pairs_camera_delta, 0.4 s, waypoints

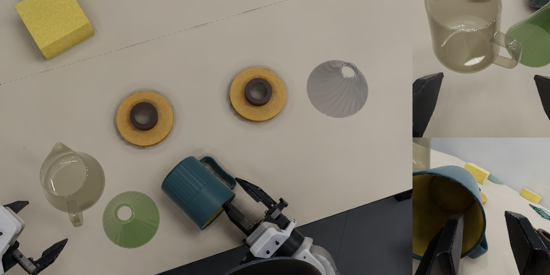R 41 88 875, -74 -67 12, 63 -74 -24, 36. L -251 132 843, 54 -38 75, 75 61 -23, 85. Camera 925, 0 -27 -96

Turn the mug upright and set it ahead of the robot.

R: position x=-4 y=-1 z=+1 rotation rx=+0.1 ry=+0.3 rz=-0.5 grip=-1 | L: position x=+0 y=+0 z=+0
